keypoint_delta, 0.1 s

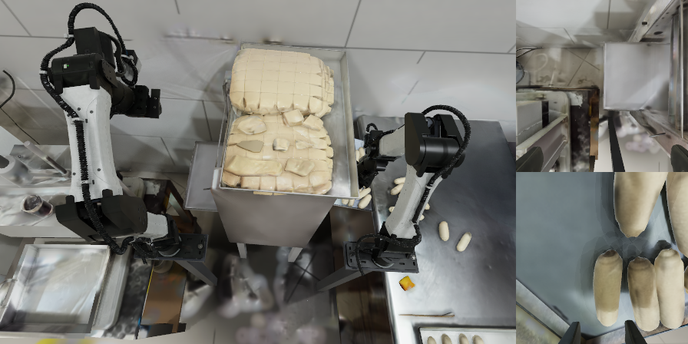R 331 956 455, -30 95 2, 76 26 -60, 32. L -297 560 471, 0 89 45, 100 2 -4, 94. Camera 1047, 0 89 46, 100 0 0

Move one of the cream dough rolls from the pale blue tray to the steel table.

R500501500503501499496499504
